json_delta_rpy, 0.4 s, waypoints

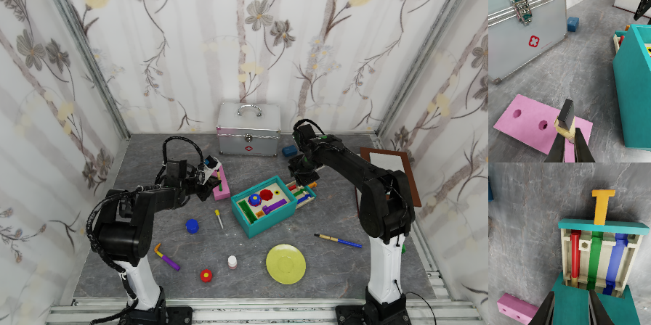R 430 -133 92, 21 15 -97, -85 -46 -26, 35. L 425 150 92, 52 -69 -51, -81 -59 -2, 11. Camera -127 59 881, 63 -1 -78, -1 -100 0

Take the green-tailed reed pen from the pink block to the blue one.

{"right": {"position": {"x": -36.4, "y": 48.5, "z": 81.4}, "rotation": {"roll": 4.6, "pitch": -3.3, "yaw": 22.1}, "grip": 0.37}, "left": {"position": {"x": -2.0, "y": -1.2, "z": 34.6}, "rotation": {"roll": 0.1, "pitch": -0.4, "yaw": -0.3}, "grip": 0.00}}
